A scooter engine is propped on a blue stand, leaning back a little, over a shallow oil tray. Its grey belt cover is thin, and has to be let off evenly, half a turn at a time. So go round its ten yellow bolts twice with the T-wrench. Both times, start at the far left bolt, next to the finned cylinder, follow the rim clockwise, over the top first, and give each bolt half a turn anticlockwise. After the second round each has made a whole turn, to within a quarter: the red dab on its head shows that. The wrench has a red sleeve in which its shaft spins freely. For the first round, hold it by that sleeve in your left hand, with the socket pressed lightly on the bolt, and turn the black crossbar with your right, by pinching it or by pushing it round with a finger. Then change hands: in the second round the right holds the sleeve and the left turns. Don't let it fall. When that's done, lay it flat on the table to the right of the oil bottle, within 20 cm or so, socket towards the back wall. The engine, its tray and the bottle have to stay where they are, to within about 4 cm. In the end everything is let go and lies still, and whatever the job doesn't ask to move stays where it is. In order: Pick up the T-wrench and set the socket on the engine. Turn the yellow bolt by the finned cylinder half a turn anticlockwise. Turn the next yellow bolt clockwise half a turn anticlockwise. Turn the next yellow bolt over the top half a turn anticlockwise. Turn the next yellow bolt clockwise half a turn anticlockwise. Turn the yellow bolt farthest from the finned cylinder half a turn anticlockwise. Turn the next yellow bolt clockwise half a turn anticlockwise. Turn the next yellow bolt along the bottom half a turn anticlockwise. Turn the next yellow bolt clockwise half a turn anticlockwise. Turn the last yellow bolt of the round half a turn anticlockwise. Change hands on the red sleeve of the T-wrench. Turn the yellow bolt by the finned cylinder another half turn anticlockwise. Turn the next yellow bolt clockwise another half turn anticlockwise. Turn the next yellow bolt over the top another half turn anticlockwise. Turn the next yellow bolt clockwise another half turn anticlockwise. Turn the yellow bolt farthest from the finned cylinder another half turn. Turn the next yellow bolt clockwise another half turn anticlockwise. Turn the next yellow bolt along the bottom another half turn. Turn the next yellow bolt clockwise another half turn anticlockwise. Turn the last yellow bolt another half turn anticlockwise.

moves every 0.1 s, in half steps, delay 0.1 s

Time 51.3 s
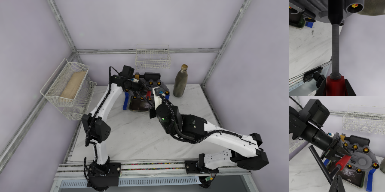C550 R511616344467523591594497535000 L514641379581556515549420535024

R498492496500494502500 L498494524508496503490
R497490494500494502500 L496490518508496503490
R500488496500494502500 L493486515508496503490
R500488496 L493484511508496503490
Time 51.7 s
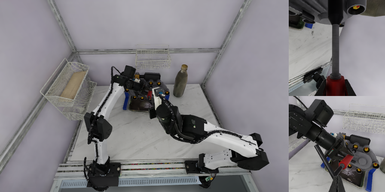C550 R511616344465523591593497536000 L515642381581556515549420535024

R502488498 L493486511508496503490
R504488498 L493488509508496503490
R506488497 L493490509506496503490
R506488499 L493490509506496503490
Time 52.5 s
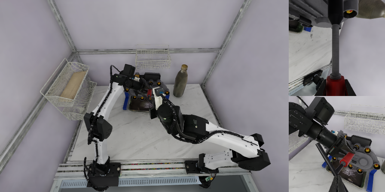C550 R511615344464523590593497538000 L514640382580557519549419533024

hold
hold
hold
hold
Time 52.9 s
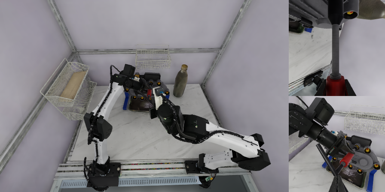C550 R511615344464523590593498538000 L514640382580557519550420533024

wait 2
L500500502
L501498506
L501500510
L503502514
L503506516
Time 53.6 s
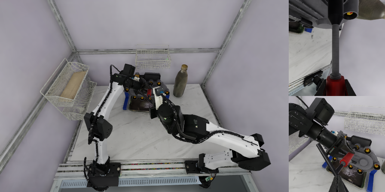C550 R511615344464523590593498538000 L514640383580557519549420533024

L503508514
L503504510
L503500506
L502496504
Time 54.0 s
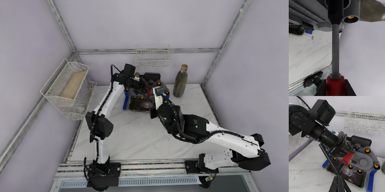C550 R511615344464523590593498538000 L514641384580557519550420534024

L502498504
L502500504
L502502502
hold
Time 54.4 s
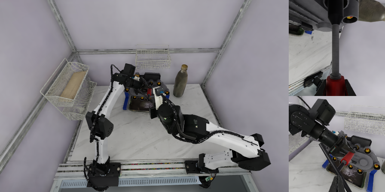C550 R511615344464523590593498538000 L514641385580557519550420533024

hold
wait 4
R499496530 L505502514
R499492558 L510506525502500498490
R485500582 L507508533506498499490
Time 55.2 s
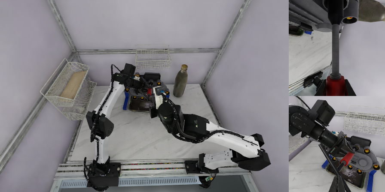C550 R512614346465522591593498536000 L514642386580557518550420533024

R464514584 L501508536510494503490
R445526577500490498500 L501504530510494503490
R441526574500488500500 L500500526510494503490
R434514546502488504500 L500500524510494503490
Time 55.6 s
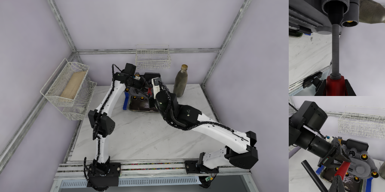C550 R509618362468524592594496533000 L515642387580557518549420534024

R428502521503490506500 L500502524510494503490
R419510493503492506500 L500502524510494503490
R414526482503492506500 L500502524510494503490
R429556472 L500502524510494503490
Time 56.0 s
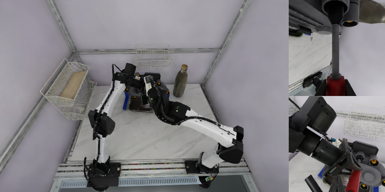C550 R499620364465523591593496537000 L515642387580557518549420534024

R447576471 L500502524510494503490
R475598466 L500500524510494503490
R492614461 L500500524510494501490
R525606462 L500500524510494501490
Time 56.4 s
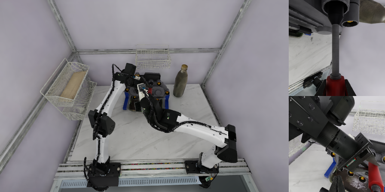C550 R492630357463521590592497538000 L515643387580557518550420533024

R553588465 L500500524510494501490
R580558477 L500500524510494501490
R595540483498506502500 L500500524510494501490
R600516493498506502500 L499498516508496499490
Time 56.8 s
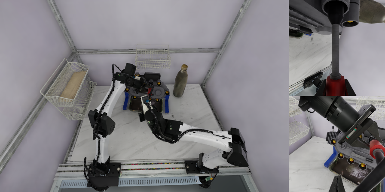C550 R501641351462522590592497540000 L515643387580557518550420533024

R605502502 L501496508506496499490
R590486514 L501496508506498499490
R574482517 L501498510506498499490
R548486520497504494500 L499498510508498501490
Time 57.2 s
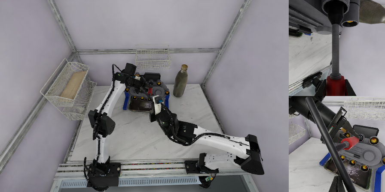C550 R513637351462521590592500539000 L515642387580557518549420535024

R532492517499502494500 L499498508508498501490
R513500487 L500498504506500499490
R504504457 L500496498
R507486427 L501492486504502500490
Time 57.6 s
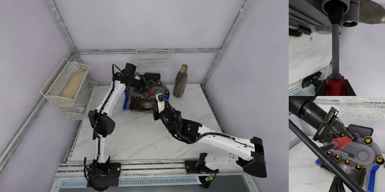C550 R516636352463522590592498538000 L515642387580557518549420535024

R514474408 L499488472502504498490
R509440443498506498500 L499482462
R498402480498510498500 L496478452
R485392513498510498500 L496474452502504500490
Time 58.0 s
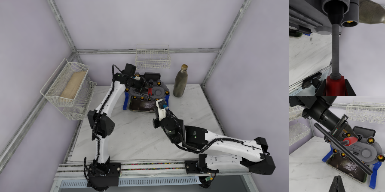C550 R515624340460519590592501540000 L515643387581556519548419533024

R476422522495506490500 L494472454502504502490
R481484516495502484500 L494472456
R491518511492502483500 L494472456
R498534502495500484500 L494472456
